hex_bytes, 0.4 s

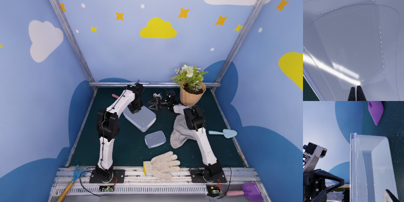R 1 792 612, -99 6 -12, 5 100 3, 68. L -95 760 519, 3 100 8, 82 -7 57, 0. Camera 876, 1 77 64, 100 -1 0

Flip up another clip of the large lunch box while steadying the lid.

73780C8FF8297E281B4227F47D08A681C7ED7FAFFF
